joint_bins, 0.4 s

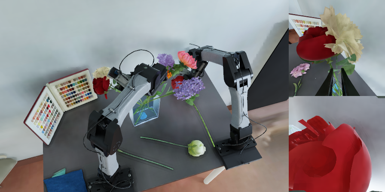R joints 6 125 93 -68 -29 -18, 360 -190 52, -21 47 -86, 31 -80 -51, 0. L joints -49 98 98 -92 -59 -108, 301 179 299, 65 56 -51, 74 -62 25, 20. Camera -248 223 1001, 55 -16 -82, -28 -96 0

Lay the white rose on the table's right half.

128 134 122 139 128 128 105 128 128 128 128 127 128 55
